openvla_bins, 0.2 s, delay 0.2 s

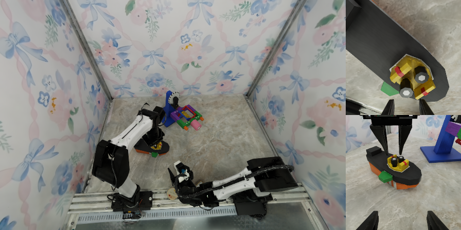R 9 265 724, -50 -49 71, 85 -41 33, 55. L -101 159 803, -1 62 78, 79 -48 39, 28. Camera 859, 1 -62 -78

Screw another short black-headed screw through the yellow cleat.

128 128 128 128 128 128 154 128 128 129 128 128 128 75
